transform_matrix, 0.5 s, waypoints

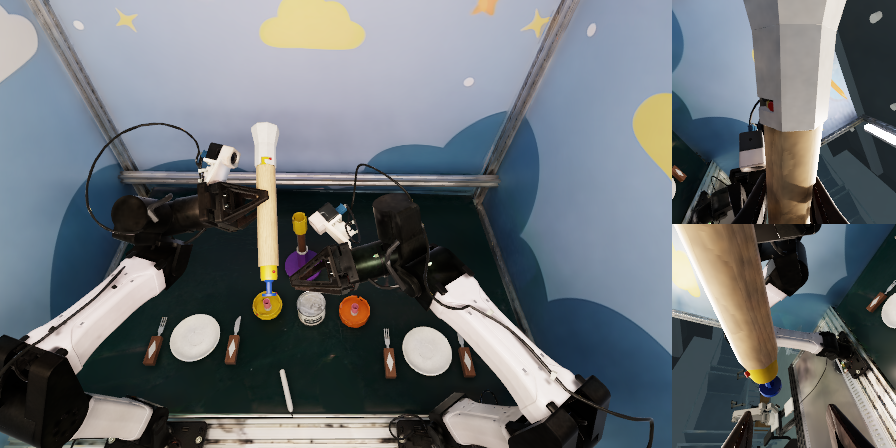R 168 -9 383, -24 96 -14, 38 -4 -92, 53. L 278 53 461, 4 -97 25, -48 20 86, 31. Camera -125 -53 885, 64 -2 -77, -1 -100 2
right matrix: 0.893 0.382 -0.239 0.168 0.273 -0.037 0.961 -0.009 0.359 -0.923 -0.137 0.383; gripper: 0.053
left matrix: 0.879 -0.475 0.037 0.278 0.150 0.204 -0.967 0.053 0.452 0.856 0.251 0.461; gripper: 0.031

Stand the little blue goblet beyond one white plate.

right matrix: 0.879 0.397 -0.263 0.165 0.289 -0.005 0.957 -0.007 0.379 -0.918 -0.119 0.391
left matrix: 0.914 -0.401 0.069 0.287 0.155 0.186 -0.970 0.053 0.376 0.897 0.232 0.444; gripper: 0.000
